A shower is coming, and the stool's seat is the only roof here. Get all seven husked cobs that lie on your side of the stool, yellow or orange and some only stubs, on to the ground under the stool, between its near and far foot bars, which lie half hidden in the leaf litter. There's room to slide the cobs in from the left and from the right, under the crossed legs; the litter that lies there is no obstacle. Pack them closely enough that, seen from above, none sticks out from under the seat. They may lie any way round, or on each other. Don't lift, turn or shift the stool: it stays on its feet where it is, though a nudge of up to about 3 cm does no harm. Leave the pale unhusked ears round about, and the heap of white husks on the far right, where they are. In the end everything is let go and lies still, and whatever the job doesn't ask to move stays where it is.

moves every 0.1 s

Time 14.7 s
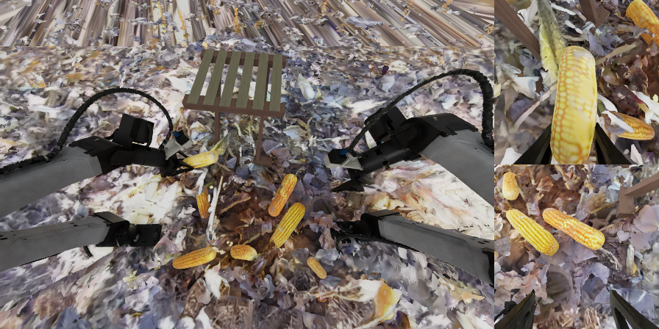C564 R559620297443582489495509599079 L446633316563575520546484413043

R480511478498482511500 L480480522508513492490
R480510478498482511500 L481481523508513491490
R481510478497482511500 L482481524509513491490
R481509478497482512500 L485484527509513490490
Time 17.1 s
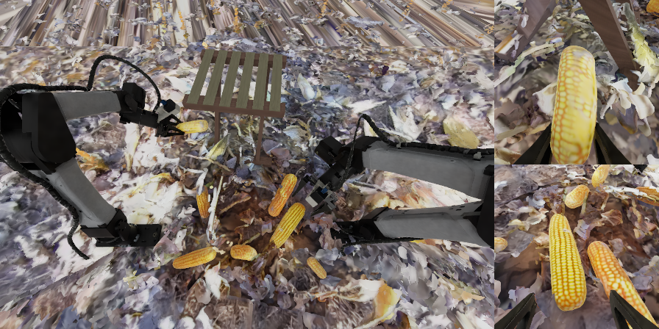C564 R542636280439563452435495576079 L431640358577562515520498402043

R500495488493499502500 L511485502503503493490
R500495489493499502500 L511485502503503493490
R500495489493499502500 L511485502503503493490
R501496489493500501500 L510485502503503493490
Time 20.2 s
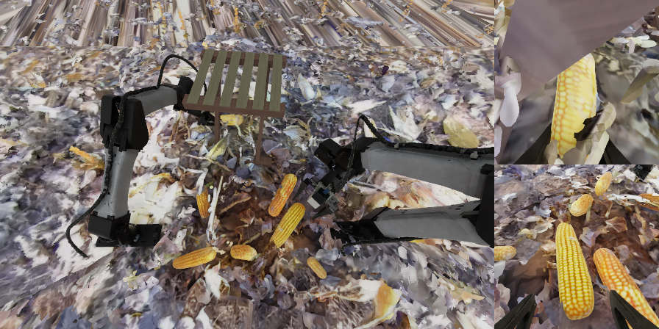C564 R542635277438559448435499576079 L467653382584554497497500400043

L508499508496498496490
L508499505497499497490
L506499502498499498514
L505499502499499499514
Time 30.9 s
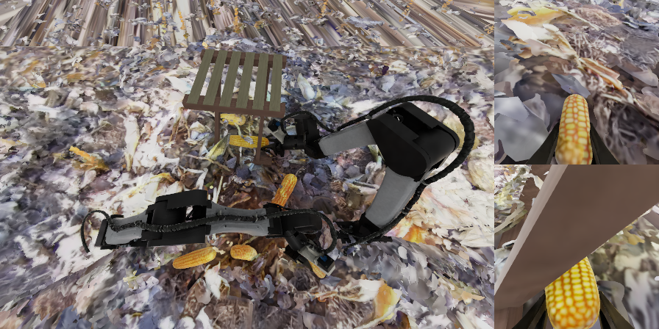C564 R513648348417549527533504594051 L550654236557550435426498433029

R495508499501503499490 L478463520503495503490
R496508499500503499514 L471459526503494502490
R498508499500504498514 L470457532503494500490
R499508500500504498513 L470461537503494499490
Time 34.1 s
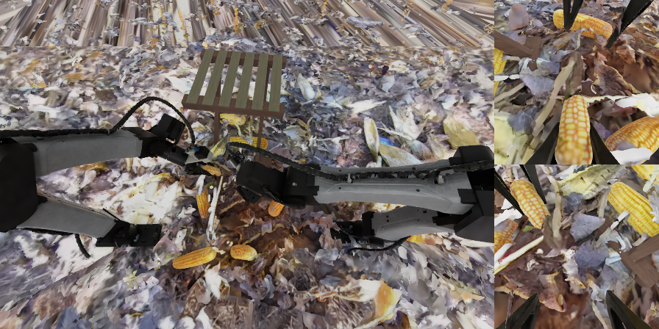C564 R493632301460581543571497571071 L464639312578561486484498401029

R495499495509523493500 L472486524500497493490
R493499493511523494500 L475486526500497494490
R492499493512523495500 L475487526499497494490
R491498492513523496500 L477487526499497494490
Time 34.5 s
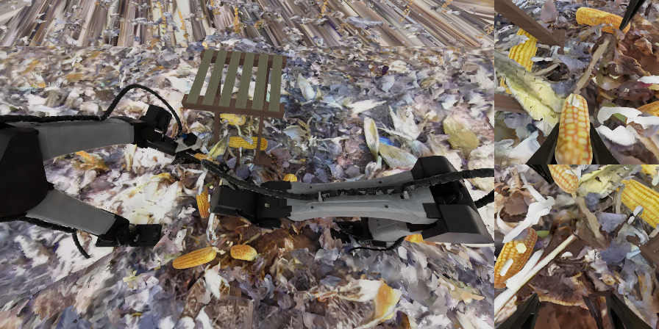C564 R483632292467580550580495560071 L455638324580559493491501400029

R491498491515523497500 L478487527498497494490
R492498492516522499500 L480487528498497494490
R492499492518521500500 L482487529498497494490
R493499492519520501500 L485488530498498494490
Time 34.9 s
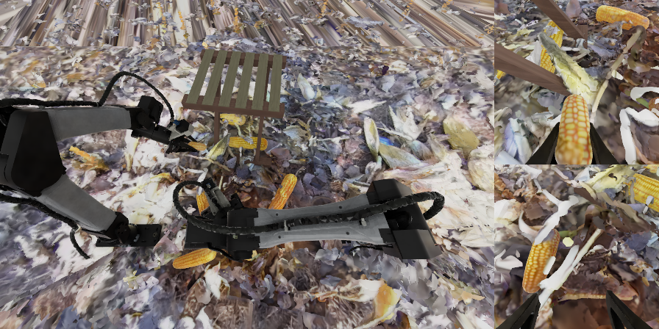C564 R473634283472576559588495548071 L448638337581558499498501400029

R492499492521520502500 L488488531498498494490
R493500493522518502500 L493489532498498495490
R494500494523517503500 L496489532498498495490
R504497504520513501500 L499489519498499495490
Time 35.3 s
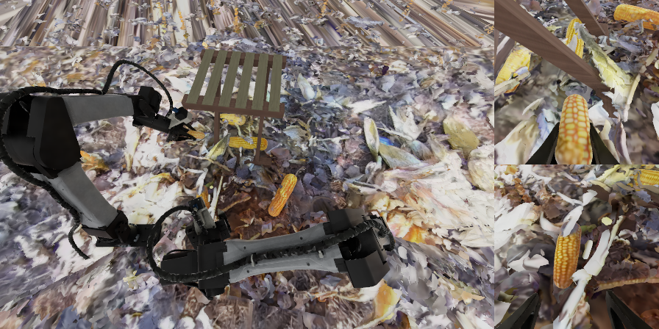C564 R464637273475569568593498536071 L446638350582558502501503400029

R506496507520512501500 L501490517497499495490
R507494508519510500500 L503490515496499495490
R501494506519509502500 L504490519497498495490
R506495508518507499500 L503490512496498495490
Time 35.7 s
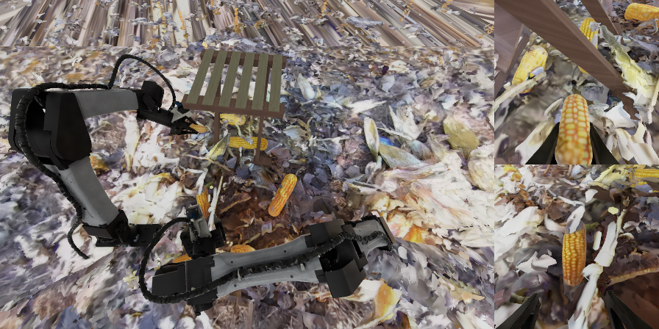C564 R461638270477563574596502529071 L446639358582557504502503400029

R509495507518505498500 L504490508496499495490
R509493509517505498500 L505490508497499496490
R507492510517504498500 L506490507497499496490
R507493511516504498500 L506490505497500496490
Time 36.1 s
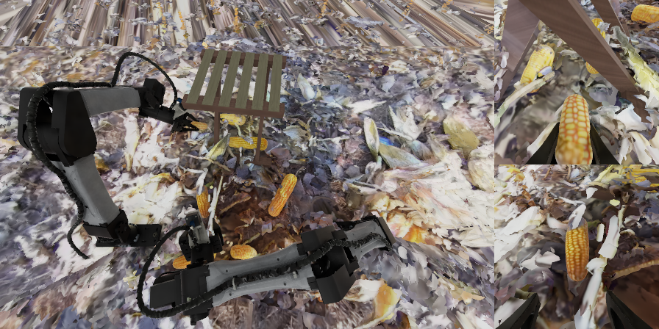C564 R460639268477560577596504526071 L447639362582557505504502400029

R508494511516503497500 L505490505497500496490
R508494510515503497500 L505491505497500496490
R507493510515503497500 L505491503497500496490
R507493509515503497500 L506491502497500496490
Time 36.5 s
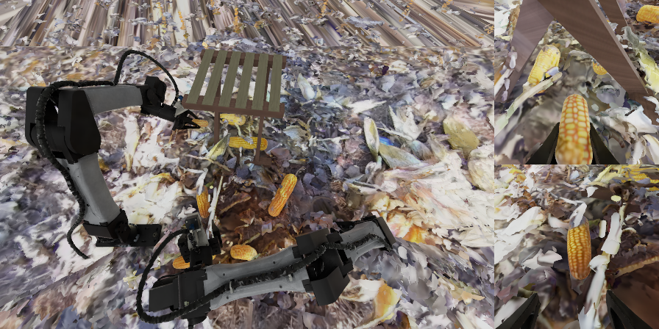C564 R459640267477558578597505524071 L447639365582557505505502400029

R509492511515502496500 L505491500497500496490
R510492512515502495500 L504490498497501496490
R511491513514501495500 L503490497498501496490
R510491514514501495500 L503489497498501496490
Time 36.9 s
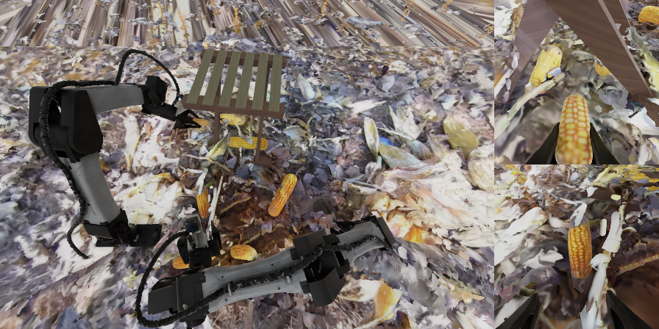C564 R459640267478557579597505524071 L448640366582557506505502400029

R510492513514501495500 L503490495498501496490
R510492513514501495500 L503490495498501496490
R510493512512501495500 L503490495498501497490
R508495510510501496500 L502491496498501497490
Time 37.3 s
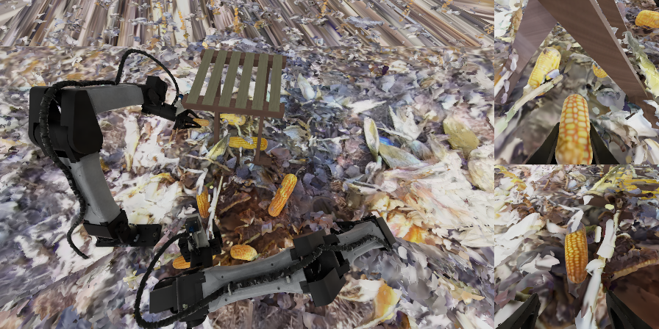C564 R460639268479553582597502523071 L448639365583555504505500400029

R505497508508500497500 L501493498
R503498506506500498500 L501495499
R501499503504500499500 L500497499
R499498502
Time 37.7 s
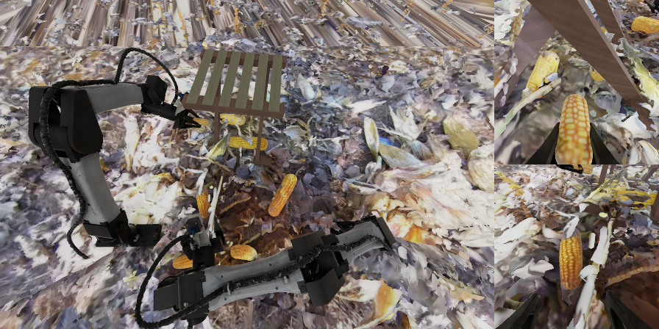C564 R462639270481548586597497523071 L449637364584554503505498400029

R499498501
R498497500
R498497499
R498498499
R498498499
R498498499
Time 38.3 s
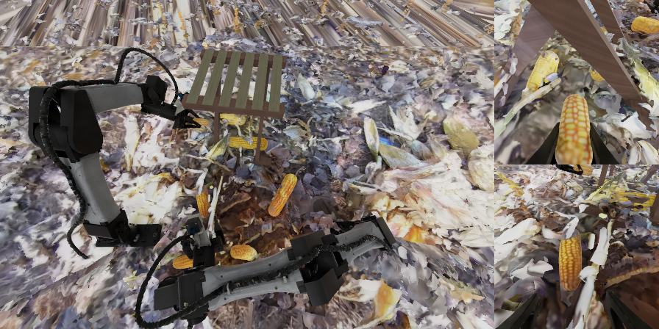C564 R462638270481547586597497523071 L449637364584554503505498400029

R498498499
hold
hold
hold
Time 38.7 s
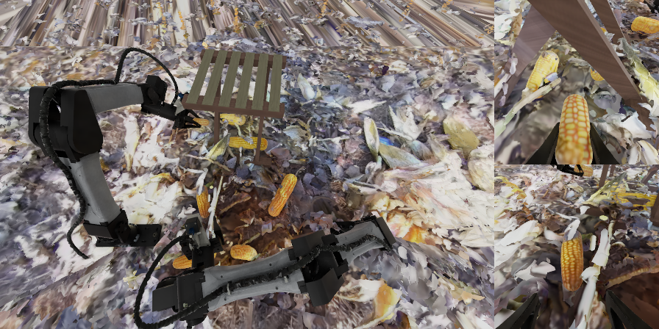C564 R461638270480547586597498523071 L449637364584554503504498400029

R501502500
hold
R501502500
R498512508 L507508495501501499490
R494522515 L515516489501503497490
R492530521499499500500 L522525483500505496490
R491532526 L526528482499505494490
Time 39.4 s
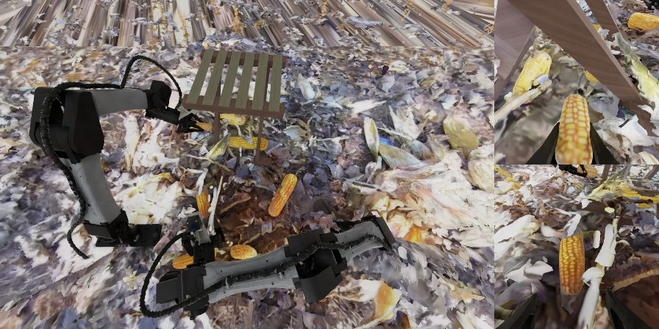C564 R461644273481547586597497523071 L453641360585553500501500400029

R491529524 L527529482499505493490
R488521518498498503500 L525531483499505492490
R488514510498498503492 L523530483498504492490
R491511505498498502492 L522530483497504492490
